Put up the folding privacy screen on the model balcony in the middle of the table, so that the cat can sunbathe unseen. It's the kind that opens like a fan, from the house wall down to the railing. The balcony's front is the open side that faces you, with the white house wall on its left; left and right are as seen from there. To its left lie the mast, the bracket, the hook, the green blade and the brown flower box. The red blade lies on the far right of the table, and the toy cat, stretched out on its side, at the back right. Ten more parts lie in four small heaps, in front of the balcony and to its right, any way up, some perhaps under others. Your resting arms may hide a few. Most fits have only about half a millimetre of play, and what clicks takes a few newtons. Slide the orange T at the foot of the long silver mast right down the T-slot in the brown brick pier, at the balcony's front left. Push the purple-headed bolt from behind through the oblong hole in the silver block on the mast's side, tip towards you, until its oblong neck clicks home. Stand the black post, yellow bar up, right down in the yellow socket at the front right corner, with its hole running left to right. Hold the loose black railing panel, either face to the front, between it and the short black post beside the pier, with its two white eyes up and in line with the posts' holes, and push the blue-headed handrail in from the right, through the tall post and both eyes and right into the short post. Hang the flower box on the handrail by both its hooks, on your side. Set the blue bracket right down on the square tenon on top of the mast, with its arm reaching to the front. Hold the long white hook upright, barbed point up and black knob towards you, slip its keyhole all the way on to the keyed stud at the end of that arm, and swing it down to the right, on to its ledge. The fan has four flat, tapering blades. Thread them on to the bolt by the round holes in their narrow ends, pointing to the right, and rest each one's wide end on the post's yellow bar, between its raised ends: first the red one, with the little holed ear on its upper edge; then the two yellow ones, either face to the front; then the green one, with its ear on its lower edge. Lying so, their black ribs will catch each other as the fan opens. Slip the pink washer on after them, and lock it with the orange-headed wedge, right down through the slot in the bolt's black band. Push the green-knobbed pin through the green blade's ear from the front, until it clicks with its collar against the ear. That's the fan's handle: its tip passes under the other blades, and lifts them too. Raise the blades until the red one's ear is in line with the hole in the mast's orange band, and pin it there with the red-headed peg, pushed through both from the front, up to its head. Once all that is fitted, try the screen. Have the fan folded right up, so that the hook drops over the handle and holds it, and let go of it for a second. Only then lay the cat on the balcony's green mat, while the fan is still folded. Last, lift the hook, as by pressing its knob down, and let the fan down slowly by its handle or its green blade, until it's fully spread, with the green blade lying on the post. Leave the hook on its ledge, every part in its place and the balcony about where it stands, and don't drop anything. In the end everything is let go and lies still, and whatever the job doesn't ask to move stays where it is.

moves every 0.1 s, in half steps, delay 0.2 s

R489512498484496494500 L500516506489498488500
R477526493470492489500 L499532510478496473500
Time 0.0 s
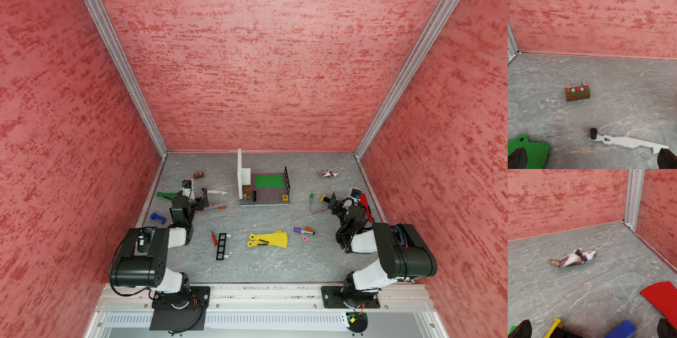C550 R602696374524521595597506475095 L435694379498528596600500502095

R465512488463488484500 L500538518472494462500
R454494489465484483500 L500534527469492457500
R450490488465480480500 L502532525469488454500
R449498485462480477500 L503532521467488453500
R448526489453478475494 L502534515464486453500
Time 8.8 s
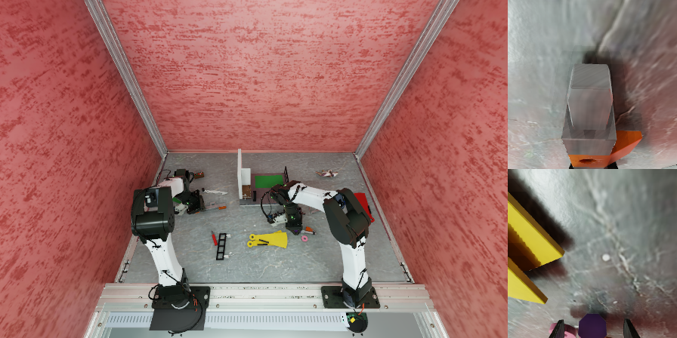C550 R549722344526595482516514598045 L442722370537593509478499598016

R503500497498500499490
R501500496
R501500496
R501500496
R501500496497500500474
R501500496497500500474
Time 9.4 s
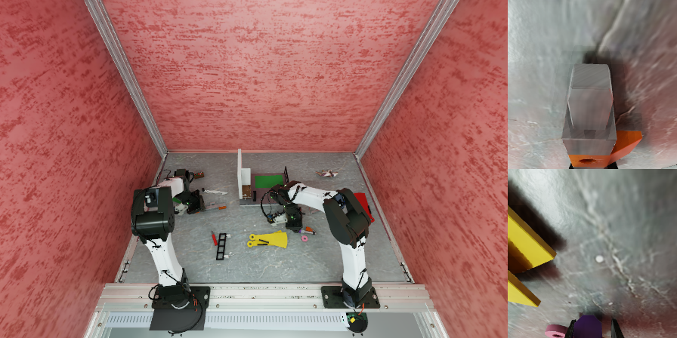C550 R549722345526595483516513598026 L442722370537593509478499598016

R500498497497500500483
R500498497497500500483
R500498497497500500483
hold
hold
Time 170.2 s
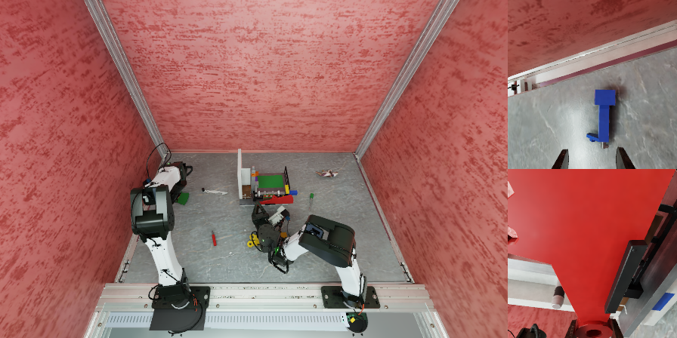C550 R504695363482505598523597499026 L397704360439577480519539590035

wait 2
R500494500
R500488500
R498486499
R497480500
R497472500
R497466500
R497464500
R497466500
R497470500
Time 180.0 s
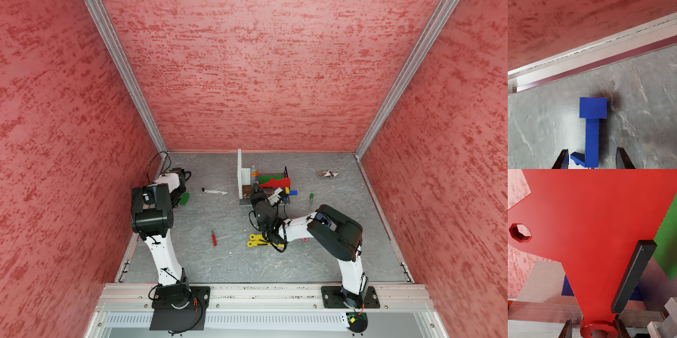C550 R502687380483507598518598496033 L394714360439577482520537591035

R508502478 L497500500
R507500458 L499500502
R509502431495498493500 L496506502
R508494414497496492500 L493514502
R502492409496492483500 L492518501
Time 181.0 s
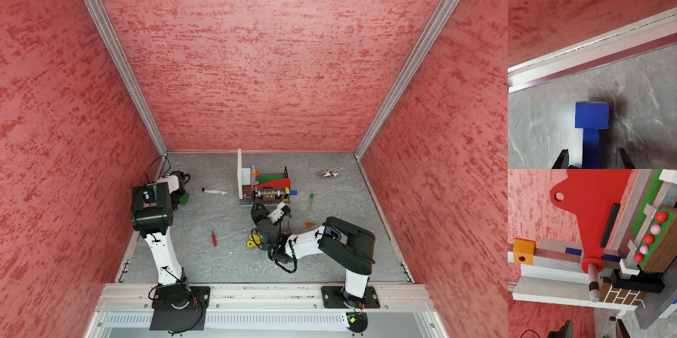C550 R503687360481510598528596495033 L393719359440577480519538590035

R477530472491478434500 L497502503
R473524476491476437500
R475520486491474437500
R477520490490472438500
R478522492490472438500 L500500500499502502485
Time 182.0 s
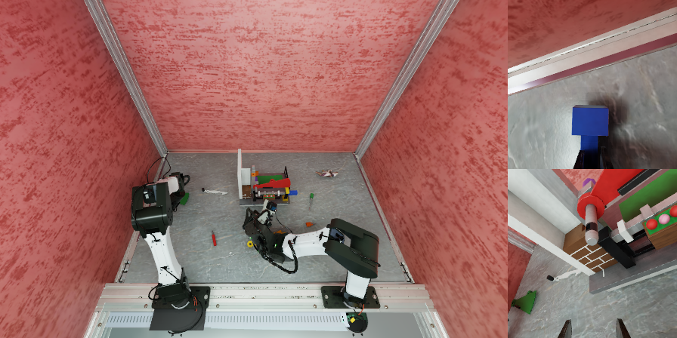C550 R497696355473532591580559502035 L392720359439577481519538590011

R497530492486468440500 L500500500500500500490
R498530490486466440500
R499530486485466442500
R502528486485464442500
R505528486483464443505
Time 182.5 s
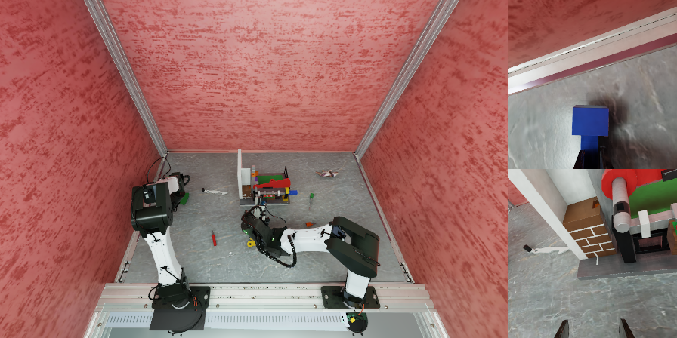C550 R495700356472545585594533514038 L392720359439577480519538590011

R509530484482464445505
R510528482482464445500
R513528479481462446500
R515528476481460446500
R518528473479460448500
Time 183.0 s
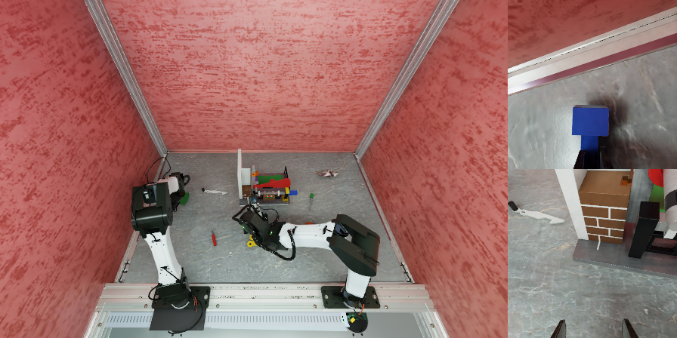C550 R496703355472559576595507530042 L392720359439577480519538590011

R519526472478460449505
R521524470477460451505
R525522469475458449505
R527522466474458451500
R533522462473458452500
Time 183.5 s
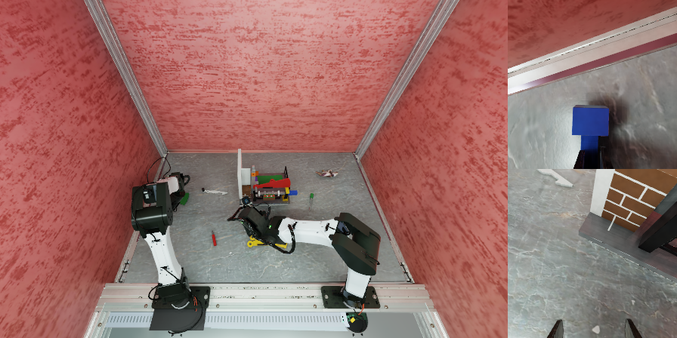C550 R497706352475571566586485549047 L392720359439577480519538590011

R535522459471456451500
R538520456470456452500
R537518455469456454500
R541516450467454455506
R545516449466454457505
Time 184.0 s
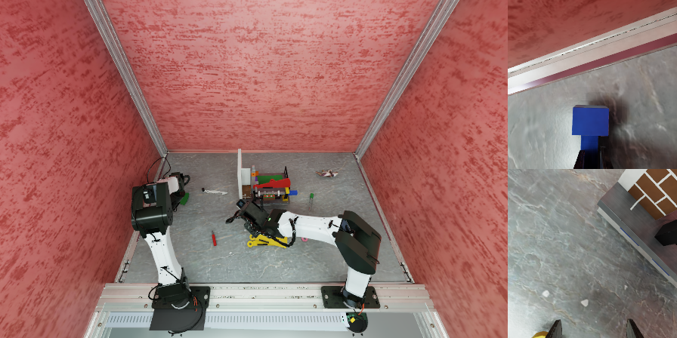C550 R501706349480583552568473569049 L392720359439577480519538590011

R549516444465454458505
R550512443462454459500
R550506440461454463500
R550502440459454465500
R543506447465464470500
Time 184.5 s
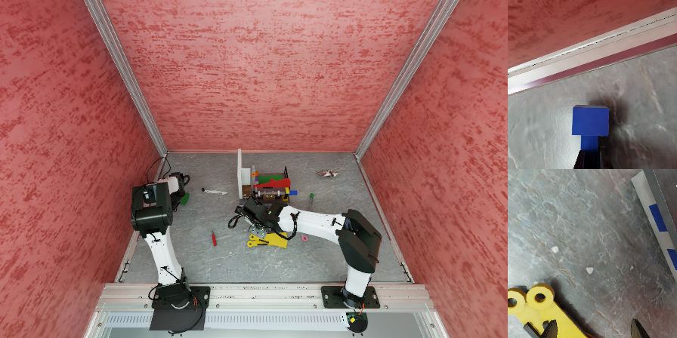C550 R506706343487593535540473587056 L392720359439577480519538590011

R542502446467468474500
R539502449467472477500
R541500450469474478500
R537498455470476479500
R531502461475482483500
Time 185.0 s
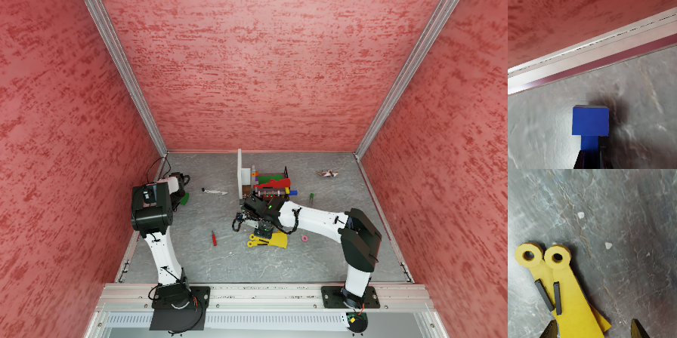C550 R510705339492597523521479596056 L392720359439577480519538590011

R529498464475484486506
R529496464475486486506
R529492464475486486500
R526492464476486487500
R525496466478488489500
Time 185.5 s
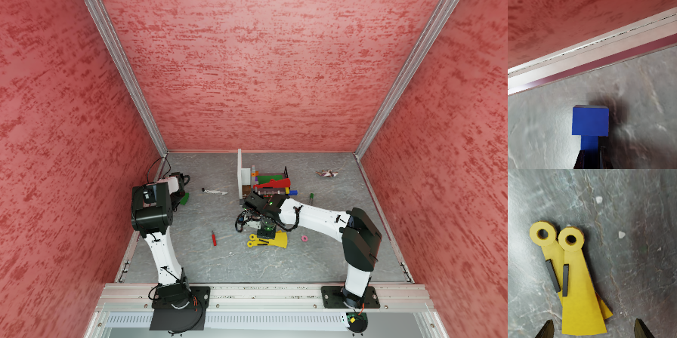C550 R512703337494598517512484598061 L392720359439577480519538590011

R525500469479492490500
R522502472481494491500
R520502475482496490500
R518502473484498491500
R518500473484498491500
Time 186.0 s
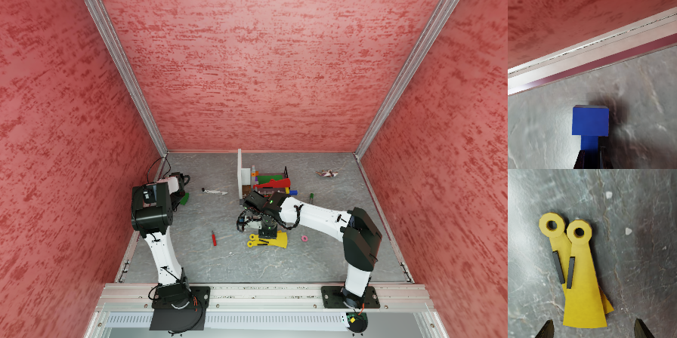C550 R513703336495599514508487599061 L392720358439577480519539590011

R518502476485498492500
R516502482488498492500
R512502489492500493500
R507502492
R504500495
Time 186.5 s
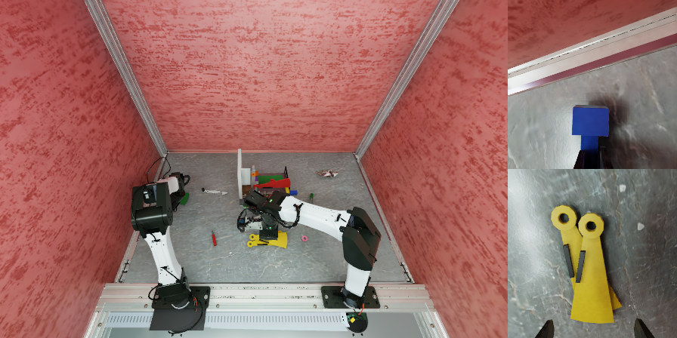C550 R514702333497600508507492599061 L392720358439577480519539590011

hold
hold
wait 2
R492528509502500510500 L506478502504498495490
R487556518502502515500 L510454504505494491490
R488560516502502515500 L510450504505494491490
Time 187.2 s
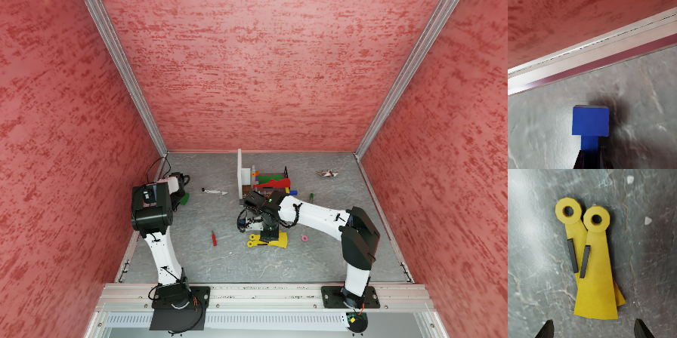C550 R515703333499600506506494600061 L392720358439577480519539590011

R494554513501502511500 L521432524518496492490
R492550509501500508500 L531422540528498490490
R499548502 L536426544529500491490
R503538500 L549446556537502485490
R502522501 L562468557541502480490
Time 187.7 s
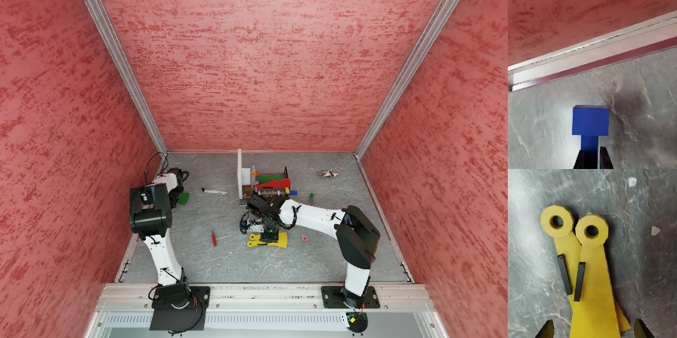C550 R515712334494600506509494599061 L394714361442580483519533592011

R499512504 L571476567546502474490
R502510501 L576474574551502472490
R504510498 L556474557540502479490
R501506498 L558470558541502477490
R499502502 L562464562542504476490
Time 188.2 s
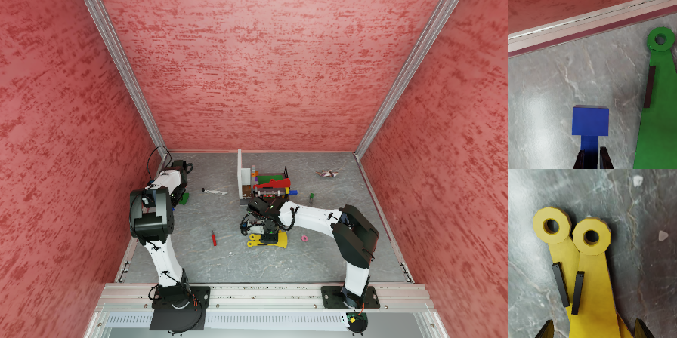C550 R515715334493600506509494599061 L404709370451587502524511596011

R497500503 L555466553537504479490
R497508503 L562458560539506476490
R497514503 L565454562542508473490
R499520502 L576446569545510470490
R501526498 L581438571549512468490
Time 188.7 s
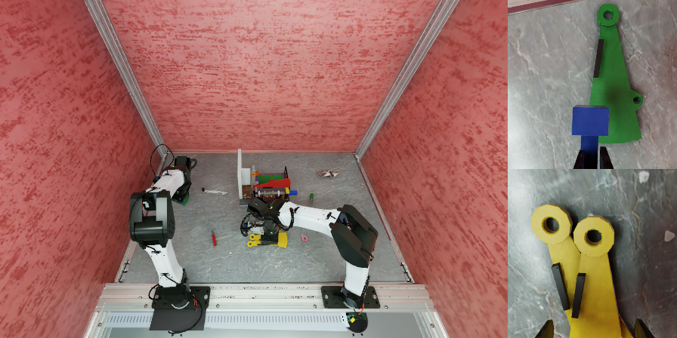C550 R515717334494600506508495600061 L413706379462591519526491596011

R501520498 L564446558539508476490
R500510500 L563442555538510475490
L569438555539510473490
L560442547535510478490
L567432548538512475490
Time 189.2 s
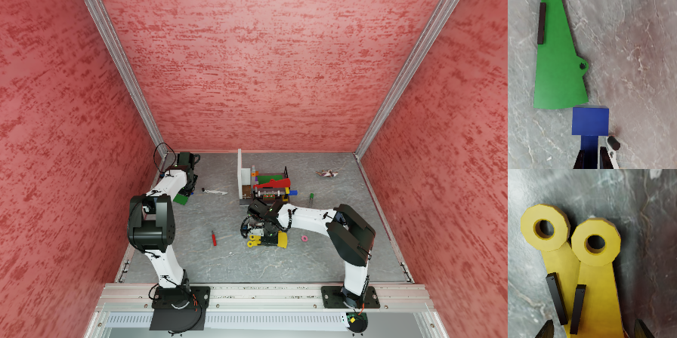C550 R515720334494600506508495600061 L424701387476590537528470591011

L573426547539514473490
L568428544536514473490
L577420543538516472490
L581414541539516470490
L576418537536516473490
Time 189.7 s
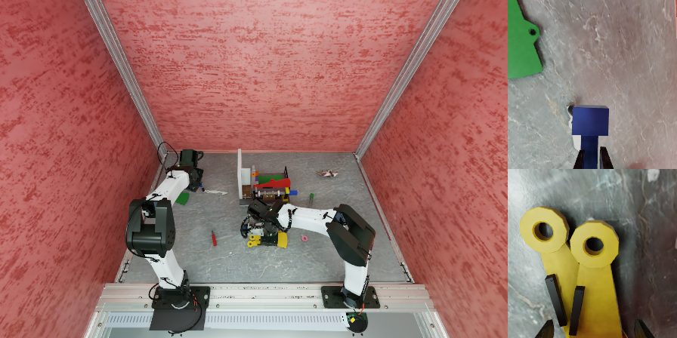C550 R515720334493600506508495600061 L434695393490585551529453583011

R501500498498500499485 L579410534538518472490
R501500498498500499486 L582406531539520470490
R500500500498500499492 L574408528538518472490
R500500500498500499460 L580402524538520472490
R499500502500500500460 L582396521538522469490
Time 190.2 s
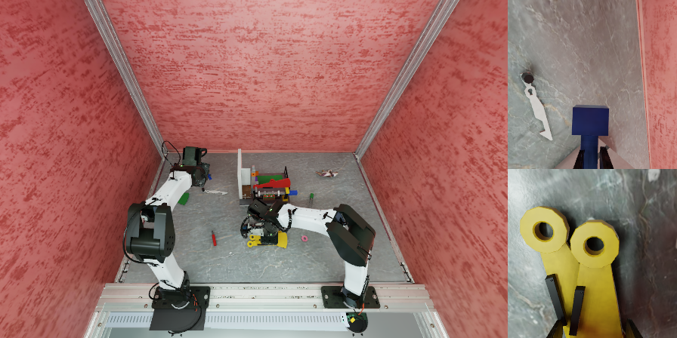C550 R515720334493600506508495600047 L446686397506577563528438573011

R499500502500500500462 L578400517536522471490
R499500502500500500462 L580394512536524471490
R499500502500500500462 L581388507538526469490
L578392505536524471490
L581386499538526472490
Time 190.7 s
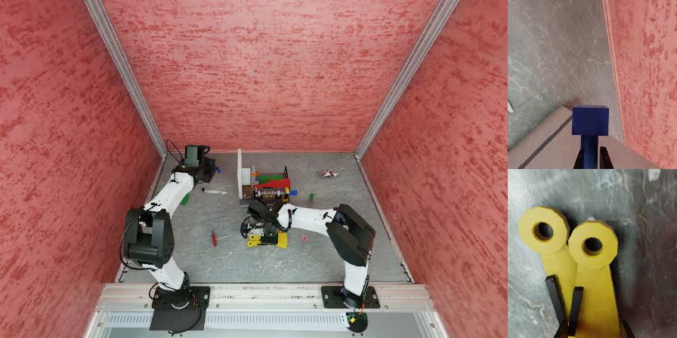C550 R515720334493600506508495600039 L459675399524566572524425561011

L582384494538528472490
L577386490535528472490
L577382485536528471490
L577378479536530471490
L574382477538530472490
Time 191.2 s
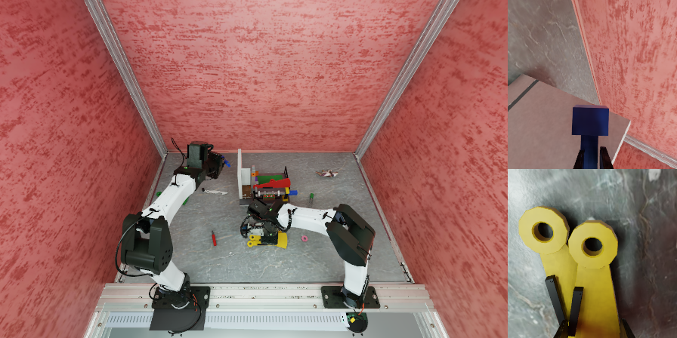C550 R515720334493600506508495600039 L469664398539554575521416550011

L573376471538532472490
L571374467538532472490
L571372464539532473490
L573372455543534472490
L573372447545538470490
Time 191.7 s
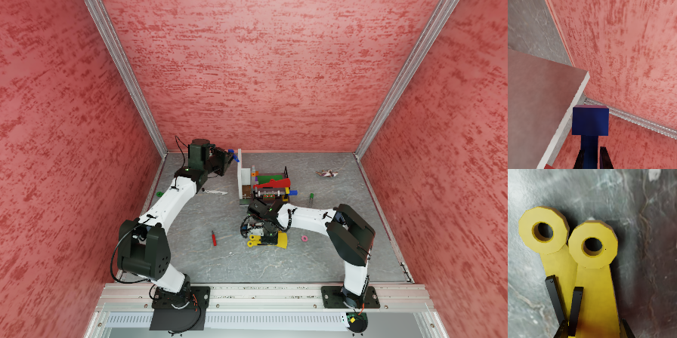C550 R515720334494600505508495600039 L480652395555539574515408537011

L562386450541534475490
L565400440545538473490
L570416429549542471490
L568448419545544473490
L558458421542540476490
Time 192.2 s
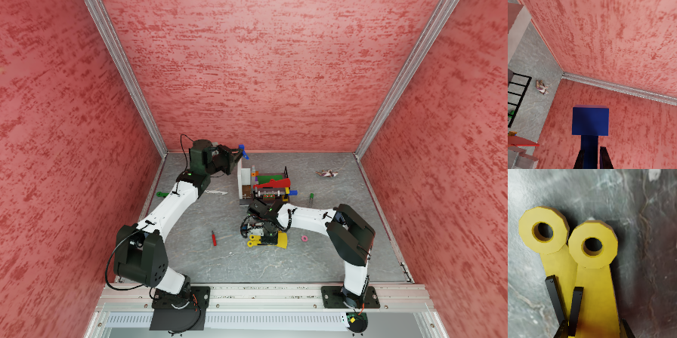C550 R515720334494600505508495600039 L492643387572519566507402520011

L543456429540534479490
L533442441537526482490
L521440457534520485490
L512446468532514488490
L507458474526512491490
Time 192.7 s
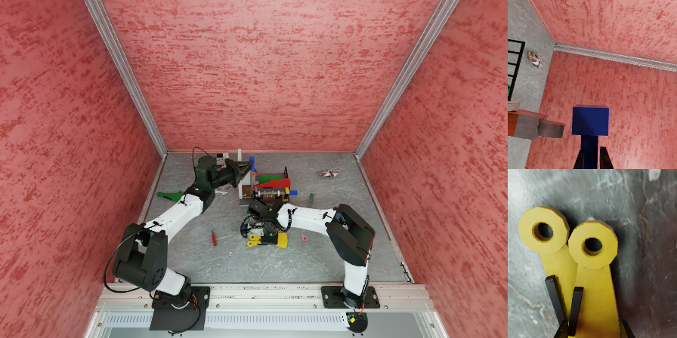C550 R515720334494600505508495600039 L499650379582509556503401513011

L507464477522510493490
L507464480519510493490
L506468481519510493490
L506472481518510495490
L507476482518510495490
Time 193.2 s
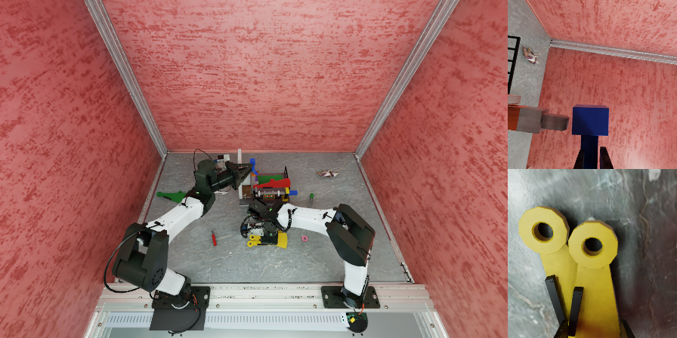C550 R515720334494600505508495600039 L499651377583507555502401510011

L508474485518508495490
L506472487518508495490
L506472487515508495490
L508472488515508495490
L508472488514508496490
